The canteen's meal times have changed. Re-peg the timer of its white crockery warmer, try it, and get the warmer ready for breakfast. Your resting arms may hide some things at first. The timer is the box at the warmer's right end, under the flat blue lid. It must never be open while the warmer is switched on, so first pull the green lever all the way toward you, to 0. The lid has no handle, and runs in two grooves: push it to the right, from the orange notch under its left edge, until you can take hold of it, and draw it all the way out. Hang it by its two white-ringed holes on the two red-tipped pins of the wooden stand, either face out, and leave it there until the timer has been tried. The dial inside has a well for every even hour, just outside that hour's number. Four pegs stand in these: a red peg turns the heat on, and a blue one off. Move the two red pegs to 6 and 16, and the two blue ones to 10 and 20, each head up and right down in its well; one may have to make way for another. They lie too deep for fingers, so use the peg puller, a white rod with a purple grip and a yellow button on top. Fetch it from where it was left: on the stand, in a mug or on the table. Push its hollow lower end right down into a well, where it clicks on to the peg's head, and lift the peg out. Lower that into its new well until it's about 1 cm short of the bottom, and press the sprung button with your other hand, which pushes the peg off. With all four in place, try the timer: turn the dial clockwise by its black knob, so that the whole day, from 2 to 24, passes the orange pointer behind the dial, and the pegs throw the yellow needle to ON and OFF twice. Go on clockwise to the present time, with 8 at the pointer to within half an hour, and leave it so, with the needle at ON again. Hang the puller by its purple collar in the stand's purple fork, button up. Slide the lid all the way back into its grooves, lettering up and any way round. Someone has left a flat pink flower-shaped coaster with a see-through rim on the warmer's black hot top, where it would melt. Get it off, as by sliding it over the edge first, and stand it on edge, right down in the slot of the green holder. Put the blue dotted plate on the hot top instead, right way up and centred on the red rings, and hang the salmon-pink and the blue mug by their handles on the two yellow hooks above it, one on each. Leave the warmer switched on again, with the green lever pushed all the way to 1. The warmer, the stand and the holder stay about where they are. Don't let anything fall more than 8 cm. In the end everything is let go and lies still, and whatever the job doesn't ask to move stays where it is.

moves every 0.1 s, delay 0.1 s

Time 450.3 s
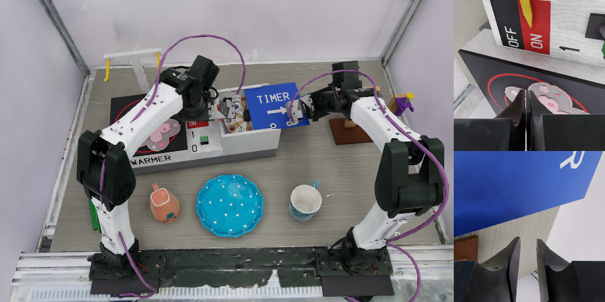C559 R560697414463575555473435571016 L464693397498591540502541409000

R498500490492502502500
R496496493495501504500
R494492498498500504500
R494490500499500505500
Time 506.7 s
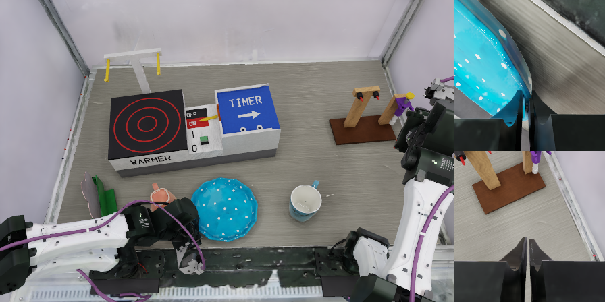C559 R606668361533551579593499463000 L471726328543588519419547466005

L521459510505500489496
L521469510505500489496
L520473510504500490496
L522472511505500489496
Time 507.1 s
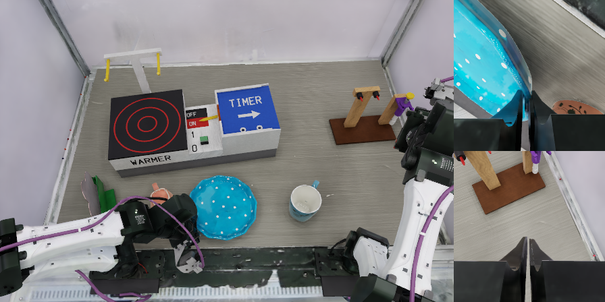C559 R606668361533551579593499463000 L470723328542589518418546465005

L524471512505500488496
L524471512505500488496
L521477510505500489496
L515485507504501492496
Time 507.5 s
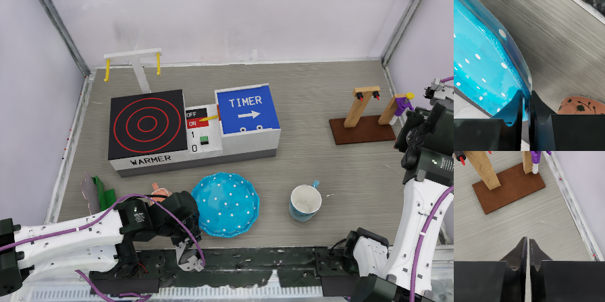C559 R606668361533551579593499463000 L474718329547586520421551467005

L509492504503500495496
L505496502502500497496
L503498501
L501498502
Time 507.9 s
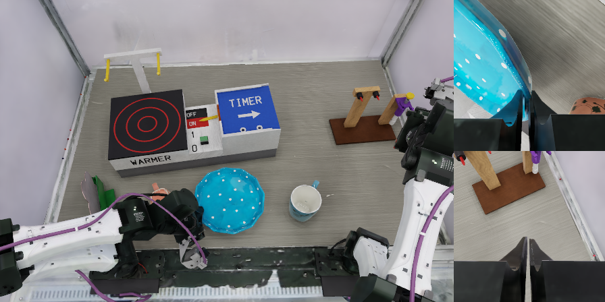C559 R606668361533551579593499463000 L476716330550584522423555468005

hold
hold
L499502500
L499502500
